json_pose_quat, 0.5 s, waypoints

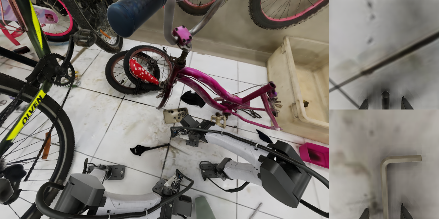R 171 -164 15, 2 3 -100, 97 -23 2, 31. L -80 -3 14, -1 0 -100, -75 -67 1, 33. Camera 50 -2 715, 42 -2 -91, -2 -100 1
{"right": {"position": [0.171, -0.164, 0.015], "rotation": [0.005, -0.783, -0.622, -0.018], "gripper": 0.031}, "left": {"position": [-0.080, -0.003, 0.014], "rotation": [0.003, 0.913, -0.409, -0.003], "gripper": 0.033}}

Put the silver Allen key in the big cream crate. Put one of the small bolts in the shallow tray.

{"right": {"position": [0.171, -0.163, 0.005], "rotation": [0.007, -0.776, -0.631, 0.004]}, "left": {"position": [-0.080, -0.003, 0.006], "rotation": [-0.005, 0.914, -0.405, -0.002]}}
